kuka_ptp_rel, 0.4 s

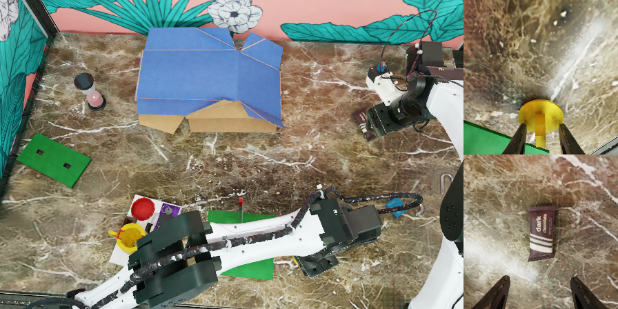R joints -1 120 95 -51 -7 -25, 458 -294 73, 23 11 -97, 42 -91 -1, 60. L joints -70 135 110 -66 0 -10, 157 -119 29, -1 1 -100, -86 -50 0, 34. Camera -3 3 873, 41 5 -91, 6 -100 -2

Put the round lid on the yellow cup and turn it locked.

R: GRIP(60.4)
L: PTP_REL {A1 0.49, A2 0.09, A3 2.14, A4 -1.02, A5 0.08, A6 0.82}
